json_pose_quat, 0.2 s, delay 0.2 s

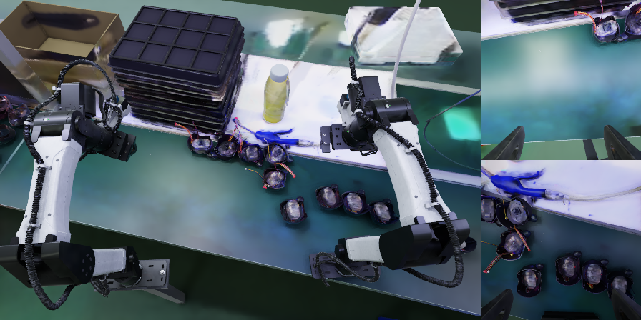R 273 -291 251, 32 3 -95, 0 -100 -3, 94. L 292 304 267, 42 -8 -90, -36 -93 -8, 77. Camera -153 -4 925, 50 -2 -86, -4 -100 -1
{"right": {"position": [0.273, -0.291, 0.251], "rotation": [0.014, -0.986, 0.003, -0.163], "gripper": 0.094}, "left": {"position": [0.292, 0.304, 0.267], "rotation": [0.001, 0.957, -0.185, 0.222], "gripper": 0.077}}

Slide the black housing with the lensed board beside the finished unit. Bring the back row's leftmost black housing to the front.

{"right": {"position": [0.287, -0.247, 0.199], "rotation": [0.000, -0.991, 0.056, -0.125]}, "left": {"position": [0.321, 0.265, 0.225], "rotation": [-0.021, 0.902, -0.371, 0.218], "gripper": 0.064}}
